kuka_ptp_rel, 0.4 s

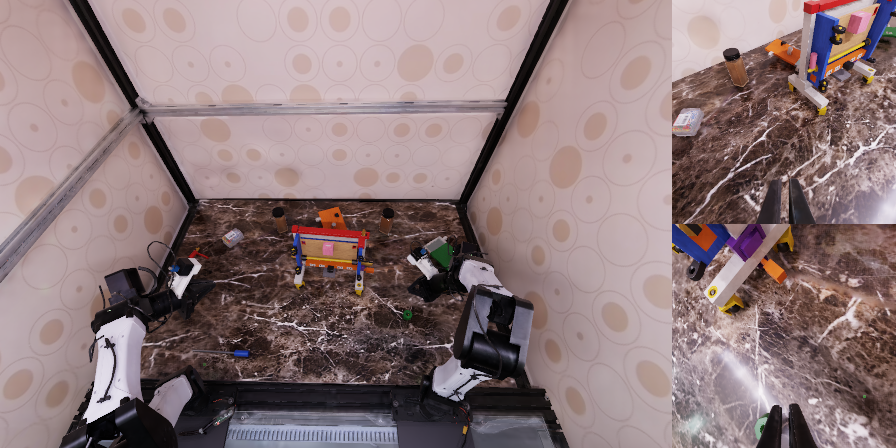R joints -18 93 55 -48 -38 -50, 298 -290 78, 26 57 -78, 60 -73 -33, 4. L joints 30 53 40 -47 57 57, 241 283 195, 67 -58 -46, -67 -75 -2, 8. Camera -121 -72 885, 64 2 -77, 2 -100 -1

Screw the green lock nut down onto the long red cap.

R: PTP_REL {A1 -3.33, A2 -5.88, A3 -2.62, A4 -4.30, A5 3.13, A6 -17.65}
R: GRIP(4.1)
L: PTP_REL {A1 0.36, A2 -0.35, A3 0.38, A4 -0.77, A5 0.06, A6 0.02}
L: GRIP(7.1)
